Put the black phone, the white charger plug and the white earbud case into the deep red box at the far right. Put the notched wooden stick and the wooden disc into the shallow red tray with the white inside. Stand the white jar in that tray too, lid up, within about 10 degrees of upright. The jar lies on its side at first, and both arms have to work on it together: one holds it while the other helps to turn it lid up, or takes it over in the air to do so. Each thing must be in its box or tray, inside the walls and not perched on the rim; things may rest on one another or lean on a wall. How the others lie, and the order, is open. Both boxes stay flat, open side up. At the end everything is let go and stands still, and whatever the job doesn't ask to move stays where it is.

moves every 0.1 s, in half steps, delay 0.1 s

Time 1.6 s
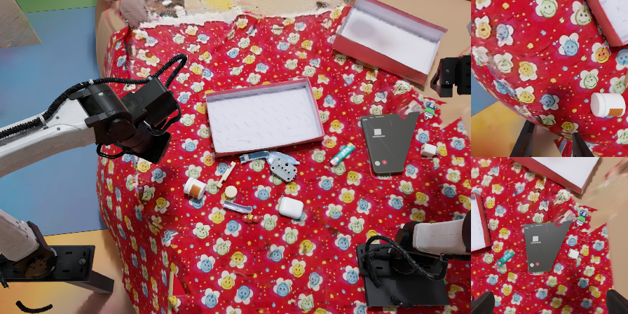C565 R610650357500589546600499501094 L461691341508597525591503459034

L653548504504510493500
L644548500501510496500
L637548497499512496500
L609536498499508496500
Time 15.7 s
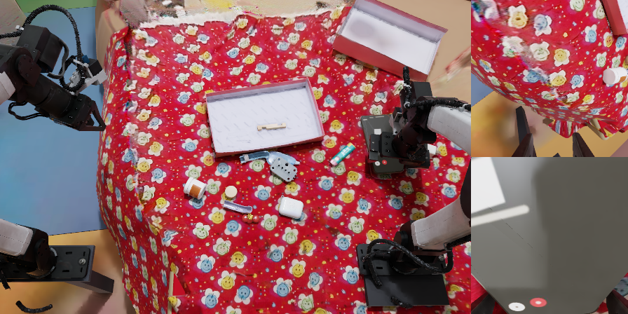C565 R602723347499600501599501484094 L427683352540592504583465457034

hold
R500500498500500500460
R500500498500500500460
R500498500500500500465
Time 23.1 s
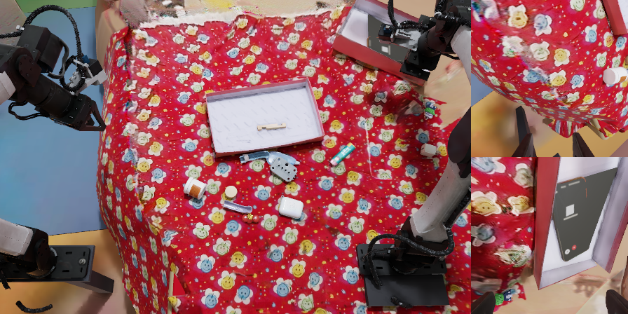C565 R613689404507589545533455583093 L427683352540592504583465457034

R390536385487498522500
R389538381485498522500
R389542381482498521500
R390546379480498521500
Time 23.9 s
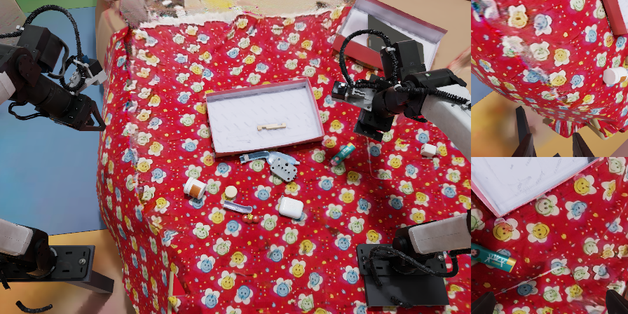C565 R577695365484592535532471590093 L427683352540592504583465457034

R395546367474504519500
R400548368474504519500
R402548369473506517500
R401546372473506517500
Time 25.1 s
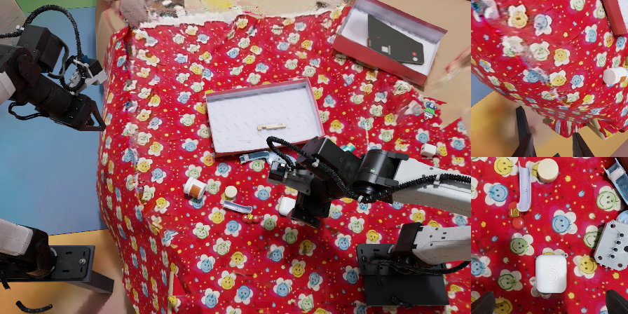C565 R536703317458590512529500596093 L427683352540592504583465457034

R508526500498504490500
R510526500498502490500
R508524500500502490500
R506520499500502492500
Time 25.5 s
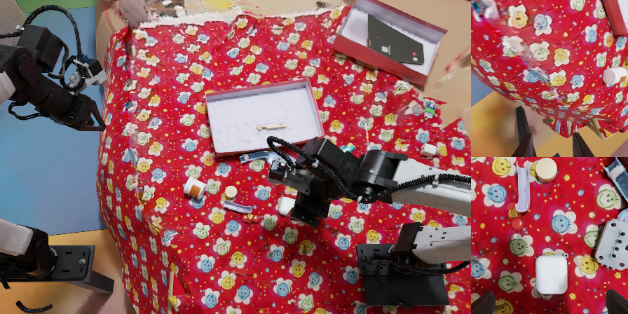C565 R536705317459590512530501595093 L427683352540592504583465457034

R504512501
R503506503
R501502504
hold
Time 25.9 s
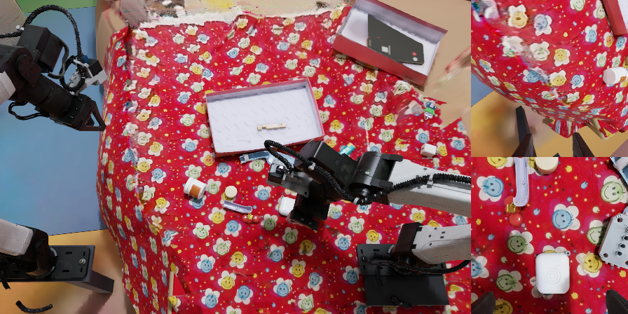C565 R537706316461591512531501595093 L427683352540592504583465457034

hold
hold
hold
R502514500500498500479
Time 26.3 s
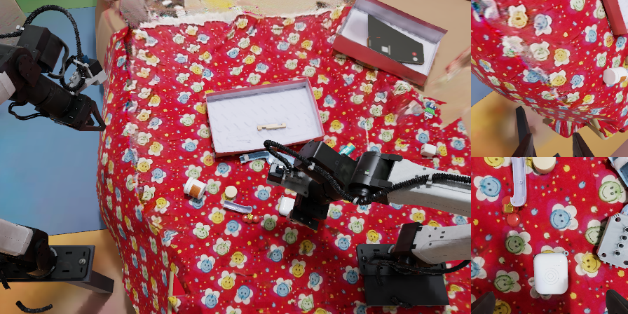C565 R537707317461591513531500595093 L427683352540592504583465457034

R502528500500496500479
R502546500500496500488
R499554502
R495550503
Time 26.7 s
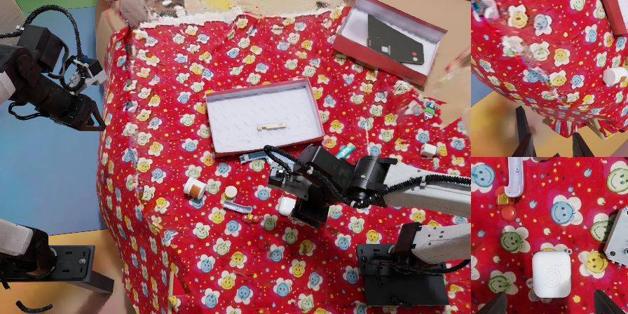C565 R538712316463592512531500595073 L427683352540592504583465457034

R489542507501496506500
R485530508502494508500
R485524508504494507500
R487512505504494507500
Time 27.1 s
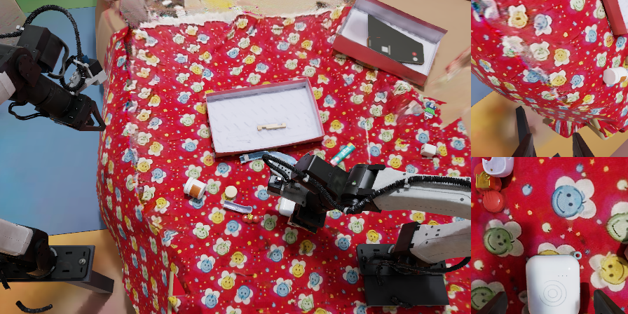C565 R539721316464593511531500595073 L427683352540592504583465457034

R489504505501496506500
R491496504501496504500
R493496504
R494496501
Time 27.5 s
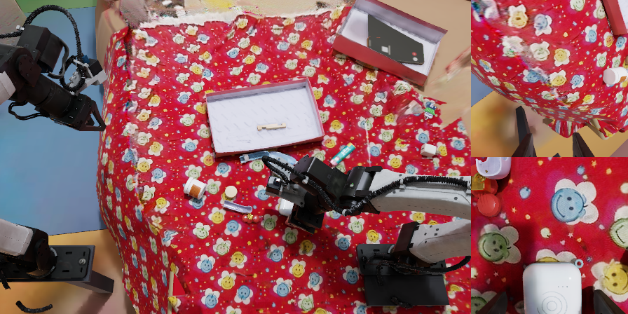C565 R538722316463592512531500595073 L427683352540592504583465457034

R494496501
R494494501
R496496501
R496496501
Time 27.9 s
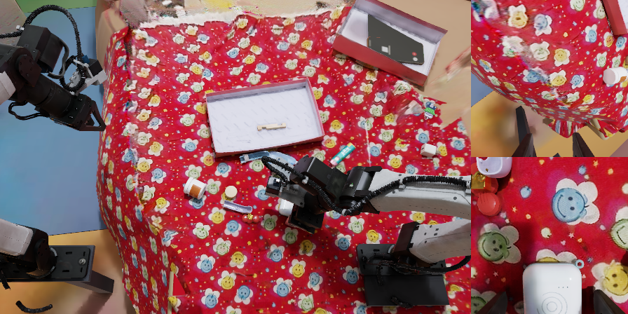C565 R538722316463592512530500595073 L427683352540592504583465457034

R496496501
R494496501
R494496499
R494496499
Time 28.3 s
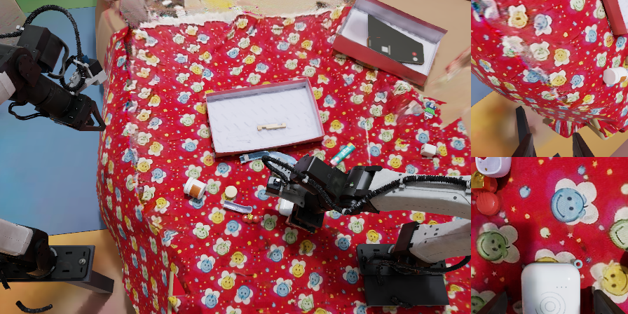C565 R538722316463592512529499596073 L427683352540592504583465457034

R494494499
R496494501
R496496501
R496496501
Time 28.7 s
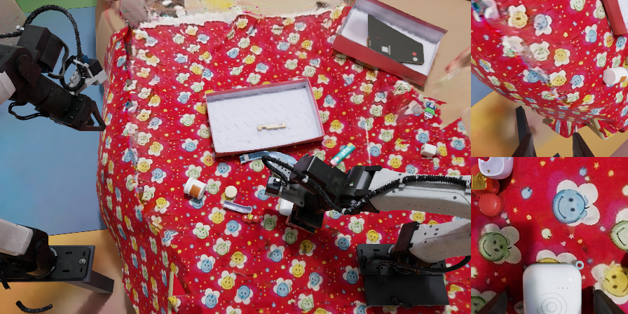C565 R537722316462592511529500596073 L427683352540592504583465457034

hold
hold
hold
hold
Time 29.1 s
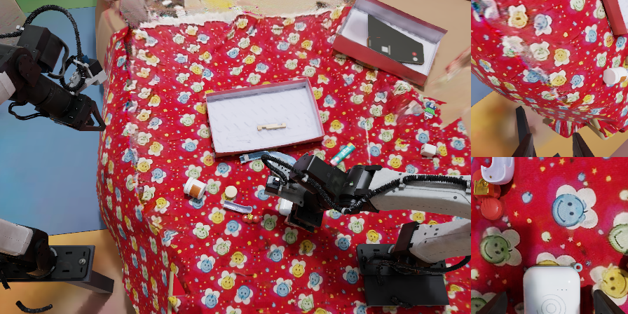C565 R537722317462592512529500596073 L427683352540592504583465457034

hold
R502500500500500500464
R502500500500500500464
R502500500500500500482
R502500500500500500493
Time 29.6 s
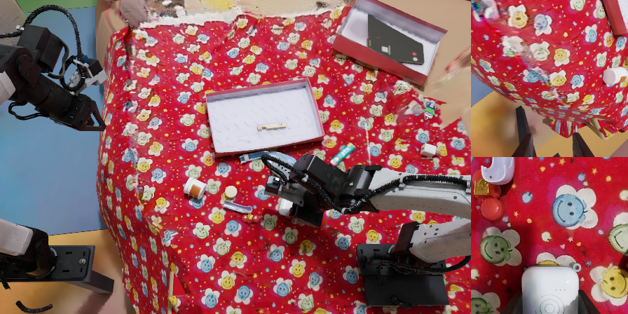C565 R537722317462592512529500596044 L427683352540592504583465457034

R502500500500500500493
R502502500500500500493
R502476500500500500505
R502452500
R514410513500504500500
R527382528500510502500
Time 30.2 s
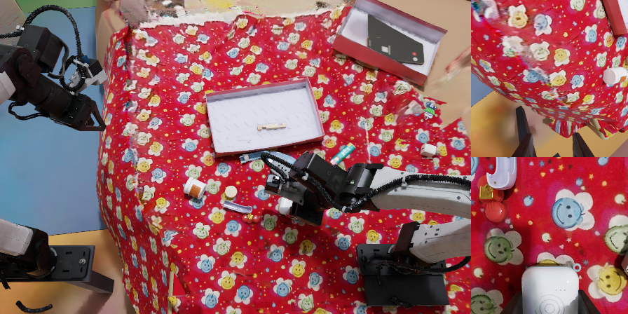C565 R536718317461591512529500596044 L427683352540592504583465457034

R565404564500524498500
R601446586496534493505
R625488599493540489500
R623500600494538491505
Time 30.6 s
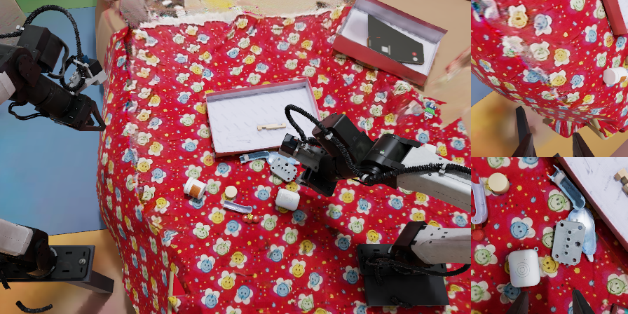C565 R544702333459588523546498589036 L427683352540592504583465457034

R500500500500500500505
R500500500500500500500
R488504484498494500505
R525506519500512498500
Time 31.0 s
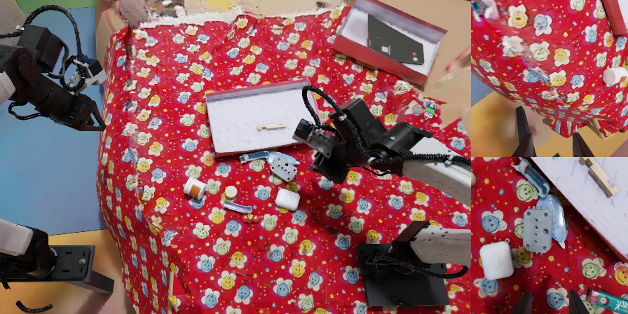C565 R550701338461589525552499585030 L427683352540592504583465457034

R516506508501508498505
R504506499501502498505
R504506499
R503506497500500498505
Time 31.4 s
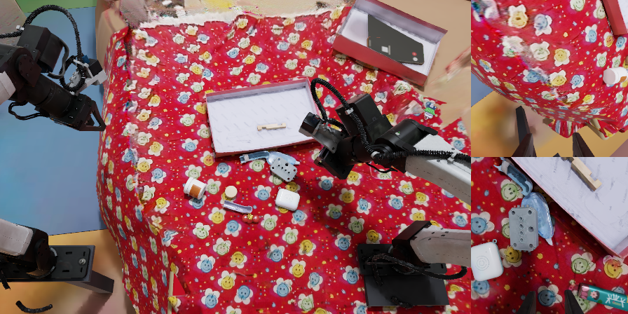C565 R552701340462589527556499583024 L427683352540592504583465457034

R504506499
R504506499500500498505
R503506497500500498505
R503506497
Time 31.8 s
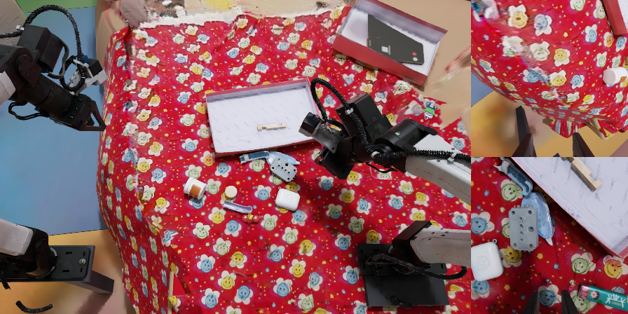C565 R552701340462589527556499583018 L427683352540592504583465457034

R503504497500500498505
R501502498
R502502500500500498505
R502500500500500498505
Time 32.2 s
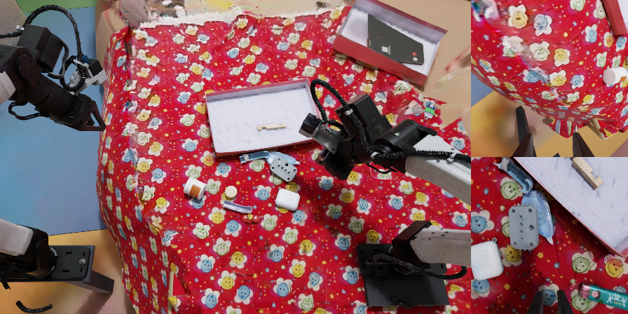C565 R552702340463589526556499583012 L427683352540592504583465457034

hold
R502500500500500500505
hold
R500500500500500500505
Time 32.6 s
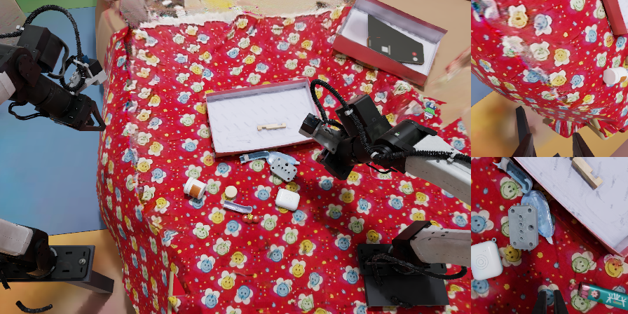C565 R552702340463589526556499583006 L427683352540592504583465457034

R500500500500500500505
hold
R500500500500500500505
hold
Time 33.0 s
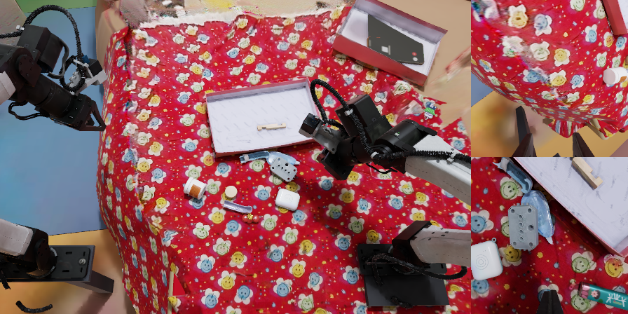C565 R552702340463589526556499583000 L427683352540592504583465457034

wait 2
R483506480500492498540
R463512460497484497540
R435520429495470495540
R419526413494466493521
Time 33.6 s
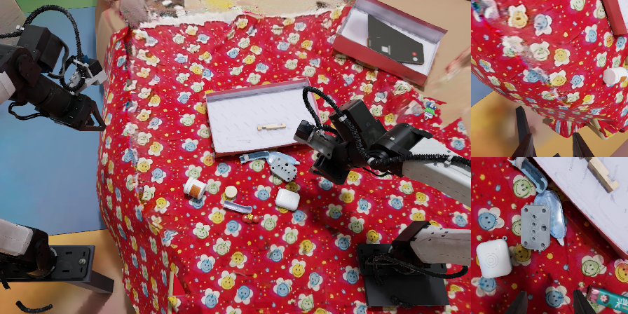C565 R548702335462589523549498587044 L427683352540592504583465457034

R425528422492470494511
R438528439494478493500
R465514476498494499500
R479504499
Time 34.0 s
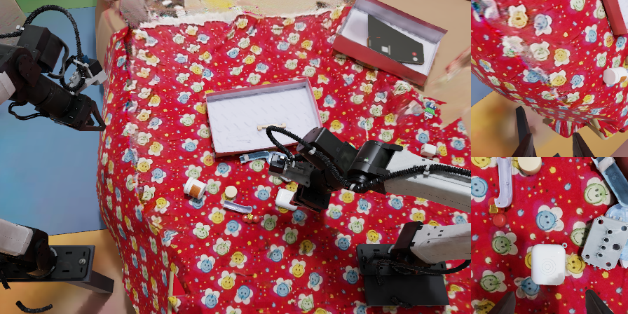C565 R537707321462592512530500596059 L427683352540592504583465457034

R488496509501506504500
R492498508500506502500
R492498508
R492498508
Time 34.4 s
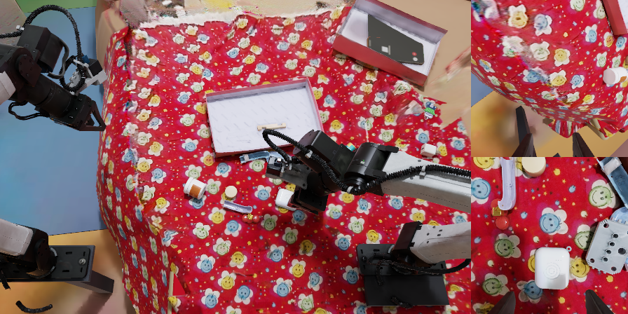C565 R536707321462592512530500595059 L427683352540592504583465457034

R493498506
R493496506
R493494504
R495494503
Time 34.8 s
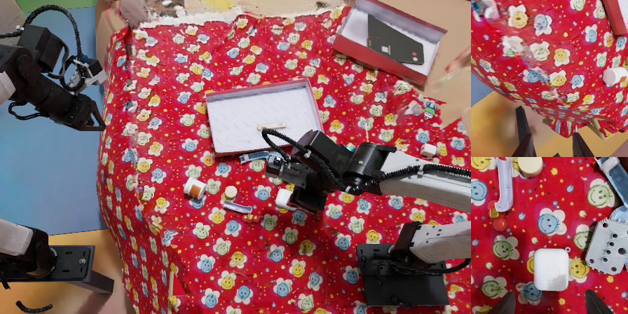C565 R536707321462592512532500595059 L427683352540592504583465457034

R495494503
R495494503
R496496501
R498498500
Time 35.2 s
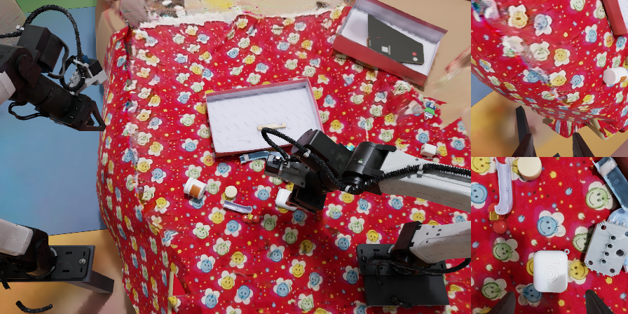C565 R536707322462592513532500595059 L427683352540592504583465457034

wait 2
R500518500
R500536500
R501560498
R509582494
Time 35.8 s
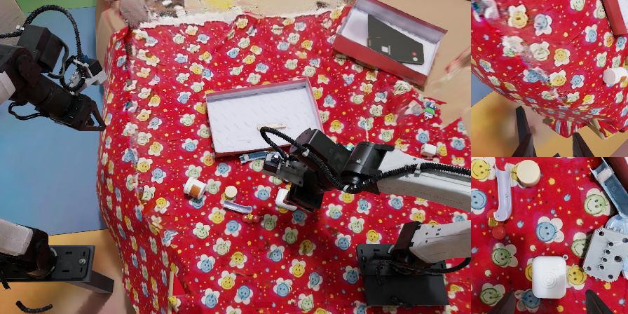C565 R534708323460591514532500595059 L427683352540592504583465457034

R512578491
R507560494
R503540497
R503536497
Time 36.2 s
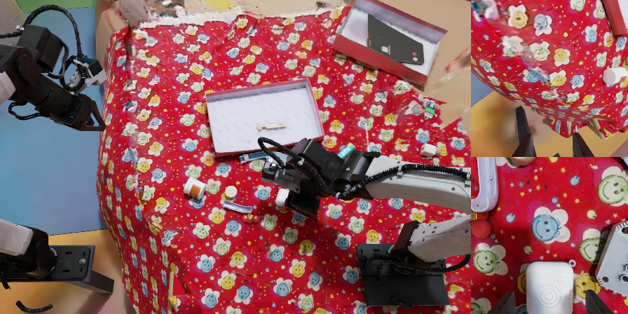C565 R535717322462591513532500595059 L427683352540592504583465457034

R511532493
R514528490
R516522490
R516522490
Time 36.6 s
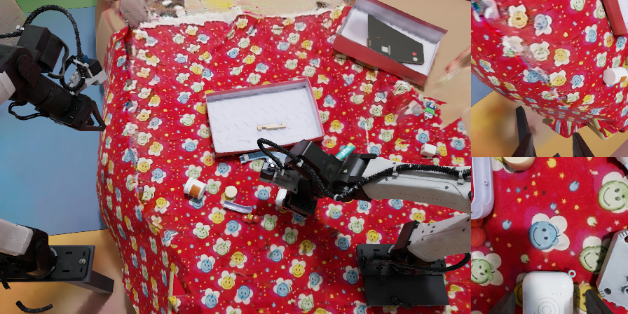C565 R533719323460590514532499595059 L427683352540592504583465457034

R518522487497502495500
R519522487497502495500
R518520487497500495500
R511510493
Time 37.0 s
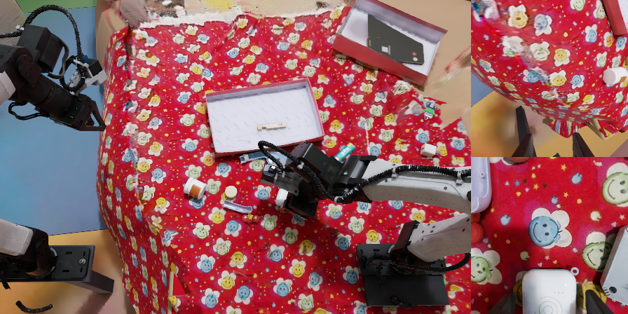C565 R535721322461591514532500595059 L427683352540592504583465457034

R504502499
hold
hold
R500500500500500500477
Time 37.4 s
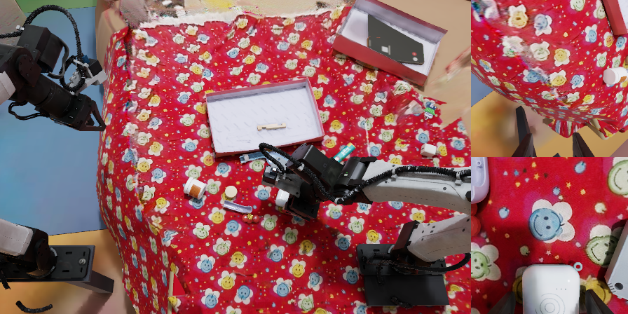C565 R535722322462591513532500595059 L427683352540592504583465457034

R500500500500500500477
R500500500500500500488
R500500500500500500493
R500500500500500500493
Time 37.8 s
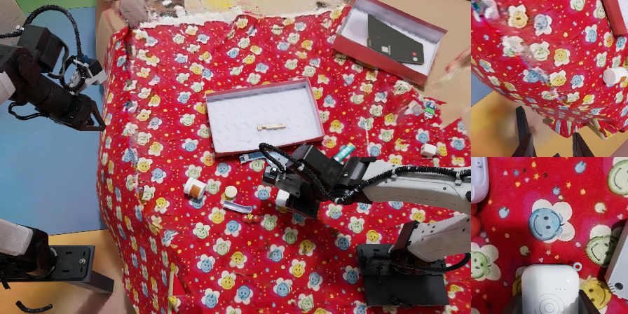C565 R535722322462592513532500595044 L427683352540592504583465457034

R500500500500500500494
R500474500500500500504
R500450500
R506404507500502500500
R508360517500506502500
R538362555503518503500
R580390581500530500500
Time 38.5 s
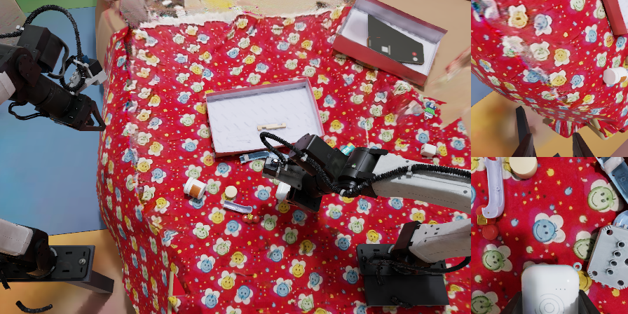C565 R534709324460590516534499594044 L427683352540592504583465457034

R615444600495538495500
R619470599493536496500
R607474600496534501500
R596472606499532506500
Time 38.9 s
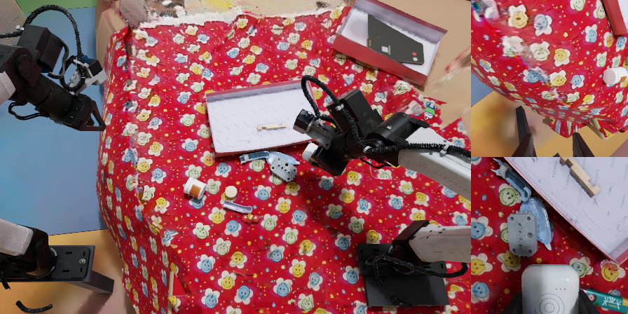C565 R550700342466590527556497583044 L427683352540592504583465457034

R588472614500532508500
R587472619502532510500
R584470624505532511500
R583466630509532510500
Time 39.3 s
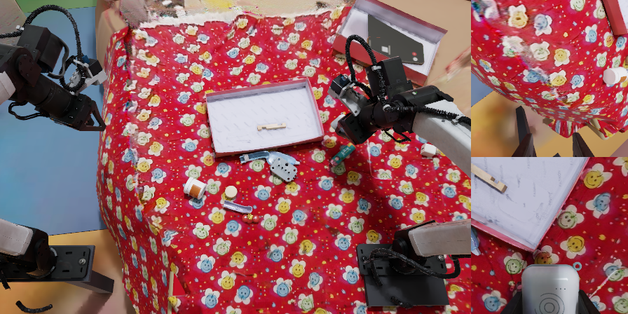C565 R569699361474591534576498565044 L427683352540592504583465457034

R583464638511534512500
R584462642513536511500
R587464644513538511500
R588464643513542511500
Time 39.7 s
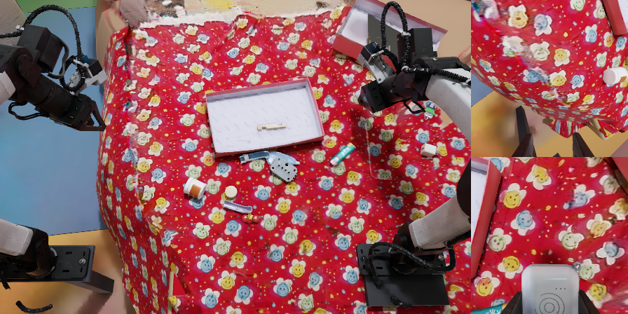C565 R588698383482590540590498544044 L427683352540592504583465457034

R591466645513544511500
R597468643513546511500
R603470642511548510500
R607474636508550508500
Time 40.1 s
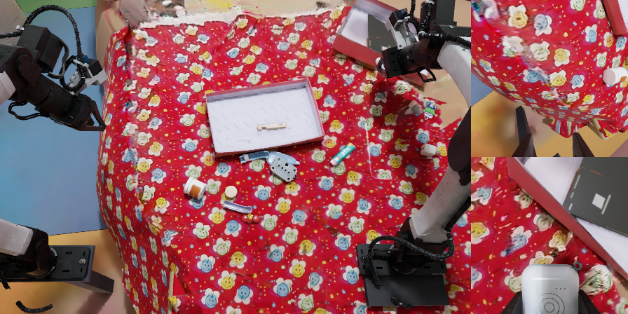C565 R603695407488587549597500523044 L427683352540592504583465457034

R607484626502552508500
R604496615498552509500
R583538580488544509500
R563576546480534509500
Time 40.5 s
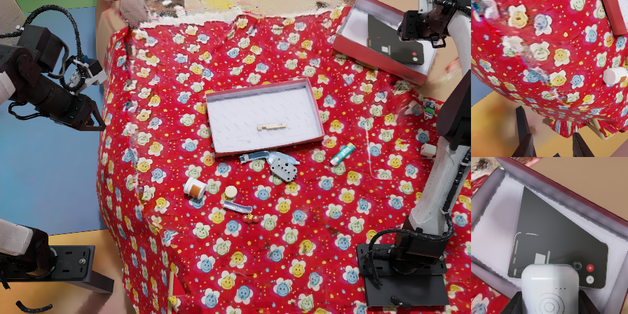C565 R620692432499582557600503499044 L427683352540592504583465457034

R534604504471522507500
R516608488469514508500
R507580480475508506500
R507550488484506504500
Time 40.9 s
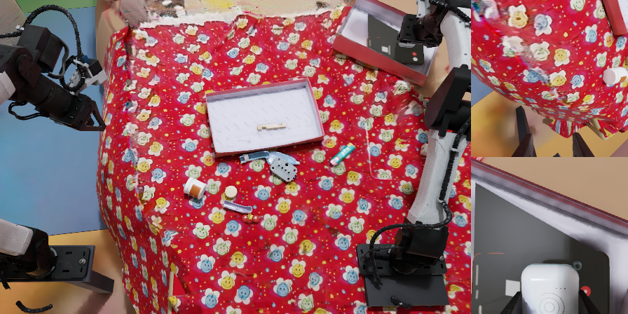C565 R625707436501588547599505488044 L427683352540592504583465457034

R506518492492504502500
R507502496
R508500498
R507502496
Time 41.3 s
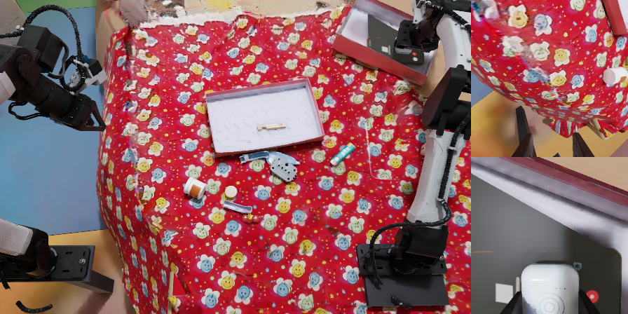C565 R625711435500590544599506487044 L427683352540592504583465457034

R507504496
R506508492
R507508494
R507506494
